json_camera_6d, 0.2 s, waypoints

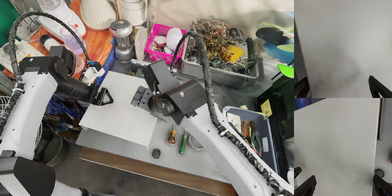R 3 29 533, -31 12 94, 86 46 22, 93. L -174 3 574, 46 29 84, 84 15 -51, 93. Camera 699, 1 -51 -86
{"right": {"position": [0.003, 0.029, 0.533], "rotation": [0.411, -0.877, 0.248, 0.859, 0.464, 0.218], "gripper": 0.093}, "left": {"position": [-0.174, 0.003, 0.574], "rotation": [0.277, -0.945, 0.172, 0.844, 0.153, -0.514], "gripper": 0.093}}

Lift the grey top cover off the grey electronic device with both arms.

{"right": {"position": [-0.043, 0.017, 0.506], "rotation": [0.456, -0.874, 0.170, 0.786, 0.485, 0.384], "gripper": 0.093}, "left": {"position": [-0.160, 0.046, 0.528], "rotation": [0.264, -0.951, 0.163, 0.737, 0.089, -0.670], "gripper": 0.093}}
